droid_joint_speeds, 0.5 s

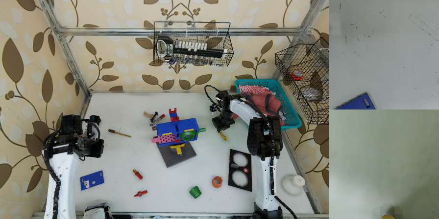R joints 10 134 109 -64 -1 -11, 450 -226 15, 2 3 -100, 36 -93 -2, 10. L joints 14 61 65 -70 11 19, 240 333 213, 45 -7 -89, -14 -99 1, 15. Camera -120 54 893, 63 2 -78, 1 -100 -2

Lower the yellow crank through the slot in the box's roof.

[0.03, -0.15, 0.12, -0.22, 0.03, 0.01, 1.00, 0.00, 0.00, 0.00, 0.00, 0.00, 0.00, 0.84]
